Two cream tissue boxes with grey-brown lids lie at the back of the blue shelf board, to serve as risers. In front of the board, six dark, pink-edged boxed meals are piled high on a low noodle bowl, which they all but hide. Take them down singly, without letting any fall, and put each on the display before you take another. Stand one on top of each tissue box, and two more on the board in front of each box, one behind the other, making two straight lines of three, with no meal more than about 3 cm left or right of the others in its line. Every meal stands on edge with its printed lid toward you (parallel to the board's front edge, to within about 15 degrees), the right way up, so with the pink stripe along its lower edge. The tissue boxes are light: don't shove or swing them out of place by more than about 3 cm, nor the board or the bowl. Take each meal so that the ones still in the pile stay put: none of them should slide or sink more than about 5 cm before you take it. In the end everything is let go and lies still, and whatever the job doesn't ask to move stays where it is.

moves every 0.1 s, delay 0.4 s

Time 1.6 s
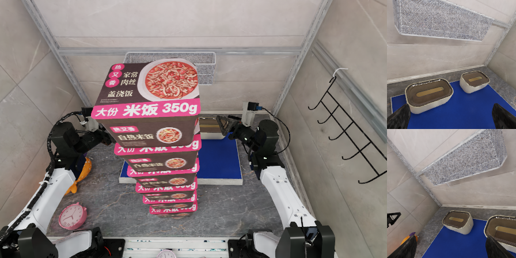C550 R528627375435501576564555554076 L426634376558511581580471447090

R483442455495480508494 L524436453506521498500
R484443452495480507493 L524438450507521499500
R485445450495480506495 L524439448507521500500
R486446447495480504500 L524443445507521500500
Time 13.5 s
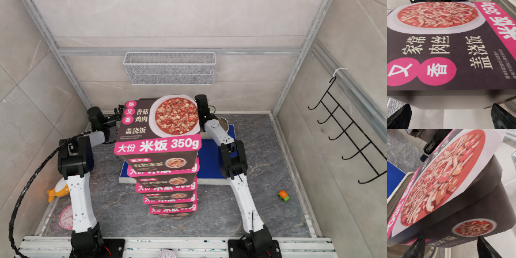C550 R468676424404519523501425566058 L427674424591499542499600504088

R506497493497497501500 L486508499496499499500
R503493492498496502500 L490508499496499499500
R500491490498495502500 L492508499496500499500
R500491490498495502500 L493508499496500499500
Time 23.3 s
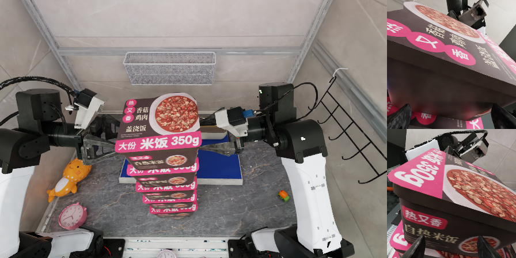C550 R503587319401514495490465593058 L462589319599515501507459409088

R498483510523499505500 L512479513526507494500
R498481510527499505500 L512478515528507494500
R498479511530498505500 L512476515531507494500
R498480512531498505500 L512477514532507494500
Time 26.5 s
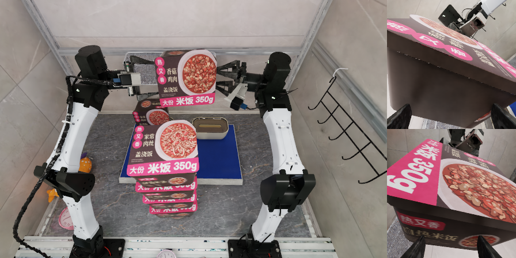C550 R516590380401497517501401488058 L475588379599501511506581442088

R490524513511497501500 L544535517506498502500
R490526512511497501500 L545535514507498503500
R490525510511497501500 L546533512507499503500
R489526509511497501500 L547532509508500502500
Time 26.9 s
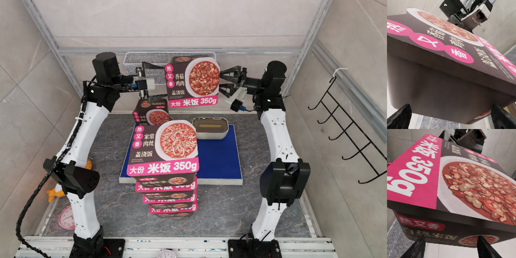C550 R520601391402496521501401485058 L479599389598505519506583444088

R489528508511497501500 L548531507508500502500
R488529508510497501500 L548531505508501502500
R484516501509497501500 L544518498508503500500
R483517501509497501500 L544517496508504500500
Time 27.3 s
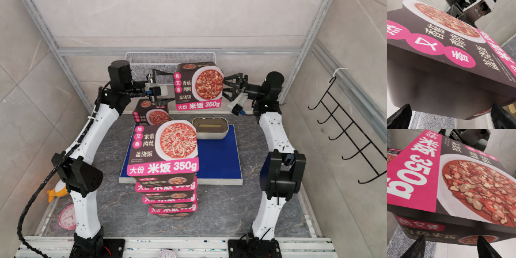C550 R525612399403495524501402481058 L484610397596510528506584447088

R484519501510498501500 L546517494509504500500
R487525505510498501500 L550522496510503500500
R484521502508497501500 L547517493508505499500
R484524503507498501500 L547518493508505499500
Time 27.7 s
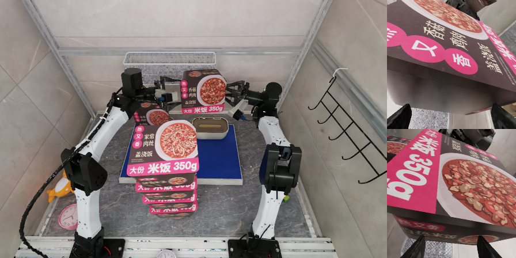C550 R530624405404493527501402478058 L489621404593515535505586449088

R484524502508498501500 L548516492509505499500
R486528504509499501500 L551518492510504499500
R483521501508498501500 L549511489509506498500
R482525502507499501500 L549514489509506498500
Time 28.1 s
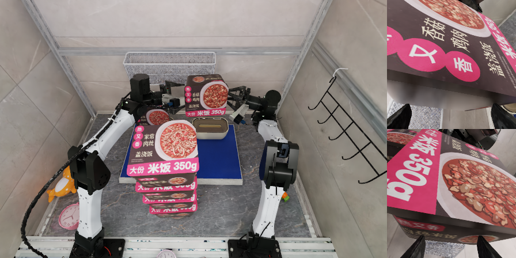C550 R534634409405492530500403474058 L492632409589519541504587451088

R483525503508500502500 L550513488510506498500
R484530506509501502500 L552516490512505498500
R485536508509502502500 L554521492512504498500
R485539509509502502500 L555523492511504498500
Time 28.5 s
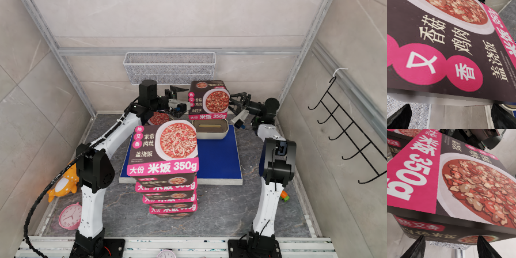C550 R537643411406491532499404472058 L496640412585522547503588453088

R483535508509502502500 L555519490512505497500
R482533507510503502500 L553516489512506496500
R481531507510503502500 L551515489512506495500
R479521504510502502500 L550504484512508494500
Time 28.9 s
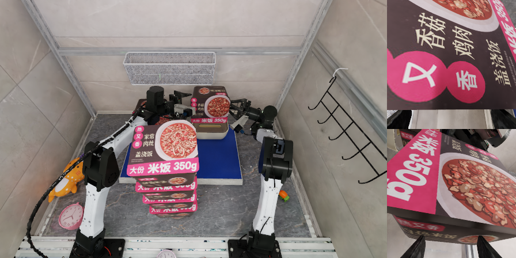C550 R540656416407490536499405469058 L499653418579526555500590456088

R478516501508500502500 L547501481510510494500
R477512498507498501500 L544497478509511493500
R477507497506497501500 L543495476507512493500
R477505496504497501500 L543496475506512493500
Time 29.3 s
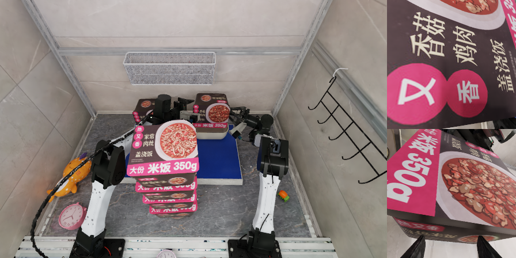C550 R543670419410487541498406467058 L501667423574529561499591458088

R477505496504497501500 L542496475505513493500
R477504496504497501500 L542497474505513493500
R485502500503499501500 L532499482504509495500
R491500502503502502500 L524501487503506496500
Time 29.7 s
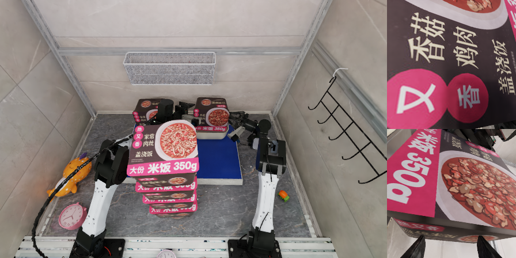C550 R543676420410487542498406467058 L501673424572530562498591458088

R496498504502503503500 L519501491502504497500
R501497505502504503500 L513501493502503497500
R506497505502505503500 L508501494501502497500
R510497505502505503500 L504502494501502498500
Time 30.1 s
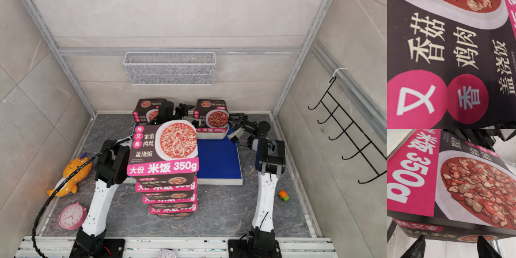C550 R543678420410487542498405467058 L501674424572530562498591458088

R512498506501506503500 L502501495
R514498506501506503500 L499501496500501498500
R516499507500507503500 L496497498
R517499507500507503500 L494497498501499498500
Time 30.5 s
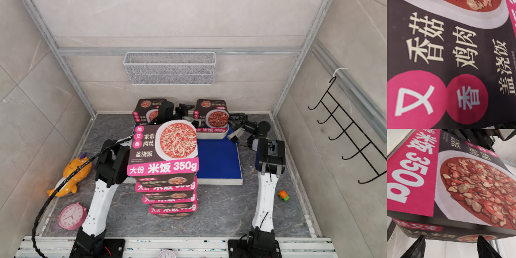C550 R543677419410487542498406466058 L501675424572530563498591459088

R519499507499507503500 L491493500
R518499507499507503500 L490489502502498498500
R515499507499506503500 L492483503503498498500
R512499506499505503500 L494481502503499497500
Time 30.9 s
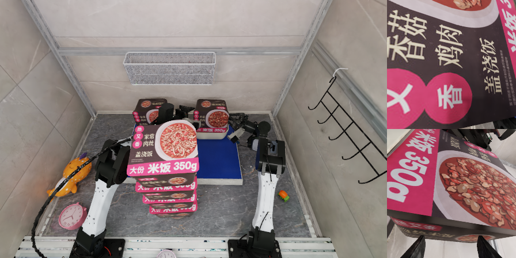C550 R543677419410487542498406466058 L501677423572531562497591458088

R510499506500505503500 L494481502503499497500
R510499506500505503500 L494481502503499497500
R510499506499505503500 L494481502503498497500
R509499506499505503500 L494481502503498497500
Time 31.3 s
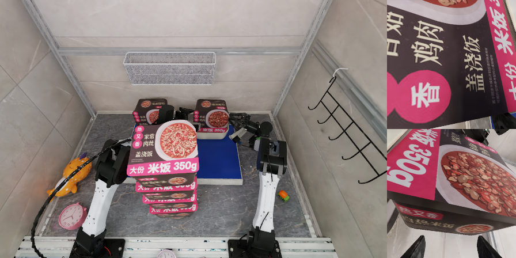C550 R546677420411487544497406466058 L501680422572533561496590456088

R509499506500505503500 L494482503503498497500
R507499505500504503500 L495486503503498498500
R503500503500503502500 L496492503
R501502502 L498500502
R500502501 L499504501
R499503500 L499505500
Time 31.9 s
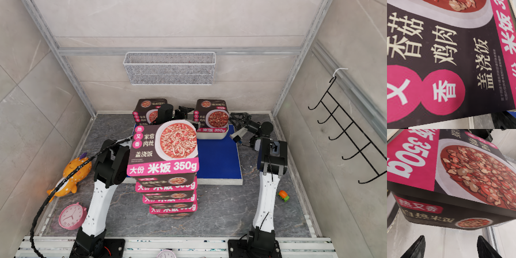C550 R548677420413485546497406465058 L500676422572530562498591459088

R499503499 L499504500
R499503499 L500503501
R499503499
R499503499
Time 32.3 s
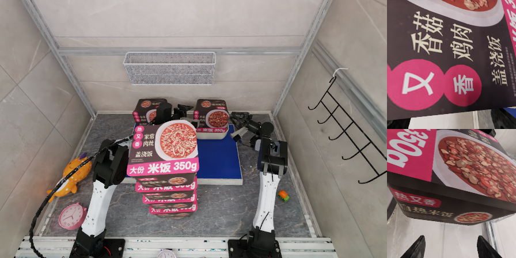C550 R548676421414484549498406465058 L500675422572528563499592460088

R499503499
R500503499
R500502499
R501498499496499500500 L499494495498501499500
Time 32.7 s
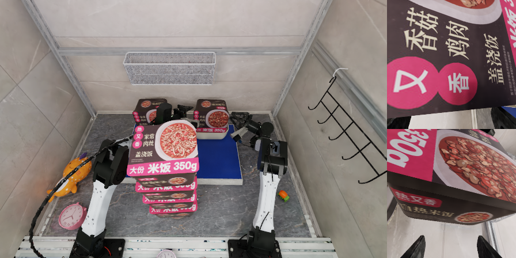C550 R548676421414484549498406465058 L499675422572529563499591459088

R502494498492498501500 L497488490496502497500
R505486497486498502500 L494477481493503495500
R507476495483497503500 L491467472491504493500
R506469495487497502500 L492471476492504494500
R506459493487497503500 L491471474490504492500
R505460490484496504500 L490478471487504492500
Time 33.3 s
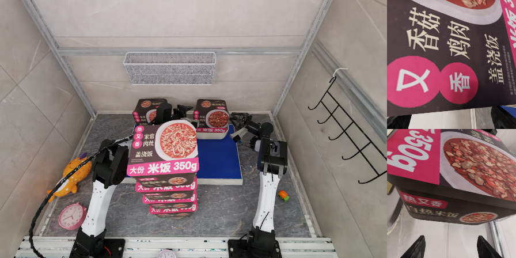C550 R549680422414486550500404473058 L499674421572530563500590457088

R503467489485496503500 L490490473486504494500
R505465487483496504500 L487485471484503491500
R505464485480497506500 L484480468482503489500
R504462481476497507500 L479480464478503487500
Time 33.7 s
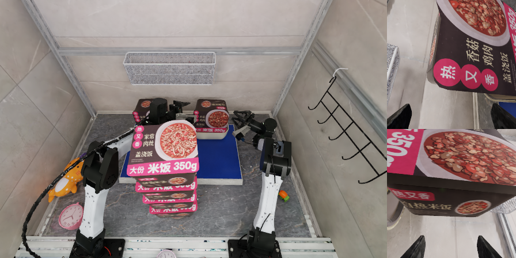C550 R551675421415491551504401488058 L496661415575527560507587452088

R503459479475497508500 L477476464477502485500
R501459476476497508500 L477478464475502484494
R499462475475497509500 L478483465474502484494
R497467473475497509500 L479488466473501484493
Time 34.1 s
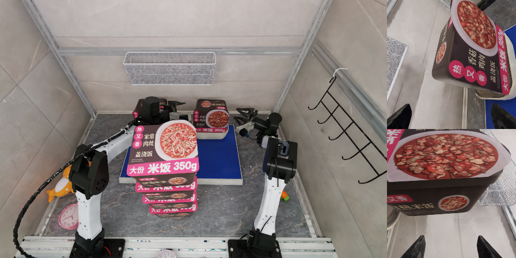C550 R553669419415495552508400504058 L491656408578528556513580442088

R494468472475496510500 L478490466473501484500
R490468470476496510506 L478491466473501484495
R487467468476495510506 L478489467473501484500
R483467466477495510507 L478489467473501484494
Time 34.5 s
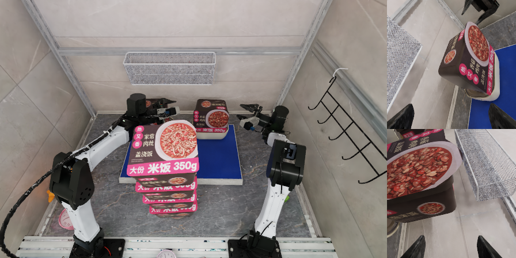C550 R555660414416500554516405526058 L482645400581525552526565428081

R480466464477494509500 L479490467473501484500
R477467462477494509505 L479492466473500485494
R473467461477493509500 L479492467473500485500
R469467459478492509500 L479492466473500484494
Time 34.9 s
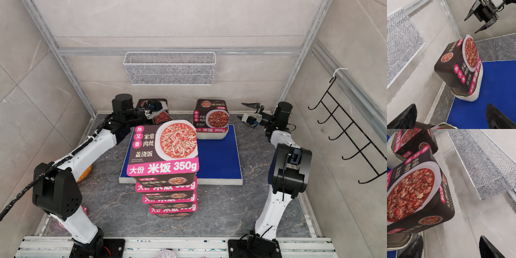C550 R554654409416505553524415547064 L474639392584523549537542417075

R468467457478492509500 L479493467473500484500
R468466455479492509506 L480494466472500484494
R467466453479492509506 L481493466473501484500
R467465451479492508506 L482494466473501484494
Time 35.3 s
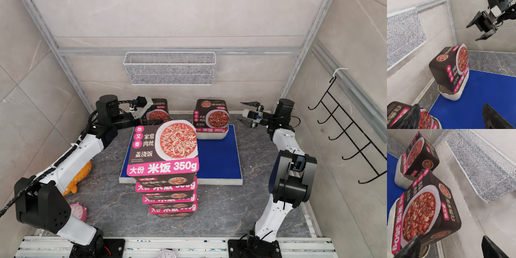C550 R549647401414510551530429564069 L466633383586521547544517412068

R468467450479492508500 L483495466474501484500
R476473460484494507500 L489500474479501488500
R477471460485494506500 L491500474480502488500
R476470457485494506500 L490500474479502488500
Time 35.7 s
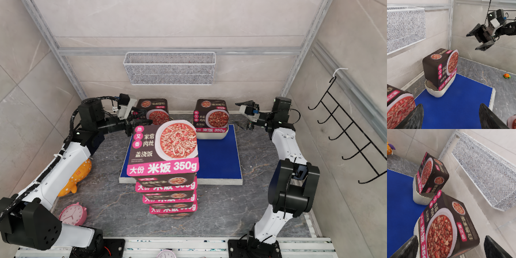C550 R540640390411514544531448580075 L457627373587516546548488413060

R477472460487494505500 L491502477481502490500
R476467456488493505507 L491499474481502489492
R477466454487493505507 L493498472481502488492
R478467456488494504500 L493501474481502489495
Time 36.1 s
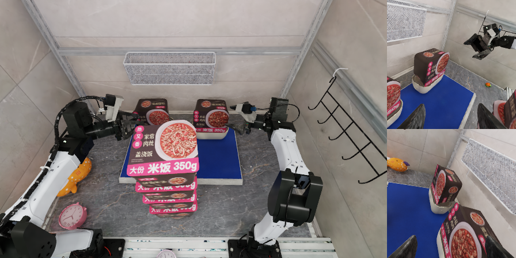C550 R533637381409517538530466589076 L452624365588513545547467418058

R478467452488494504500 L495500473482503489500
R478467449487493504500 L496500472481504489500
R479468449487493504500 L497502472481504489500
R479468447487493504500 L499500470481505490500
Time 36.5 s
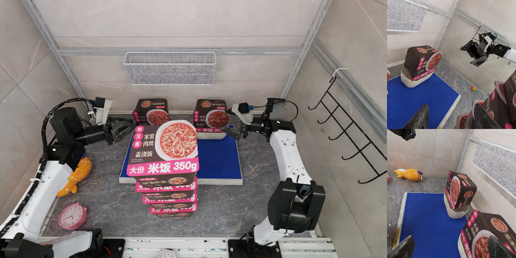C550 R528633373407519532528478594082 L449621359589510545544452424050

R479469445486493504500 L502500468481507490500
R480469443486493504500 L504501468481508490500
R482469442486493504500 L507503466481510491500
R483470441485492504500 L509504466481511491500
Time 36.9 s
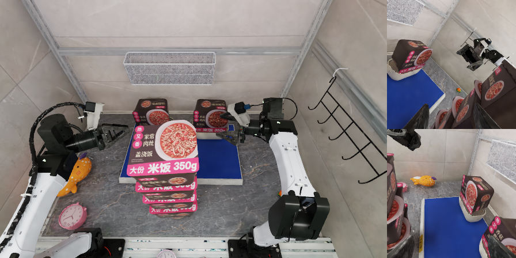C550 R522628363405521525524492597082 L447617350590507543538438431050

R485471443486492504500 L510504467481511492500
R487473445486492505500 L511505468482512493500
R489475448488493505500 L511504471484512495500
R491475452489493505500 L511506475486512496500
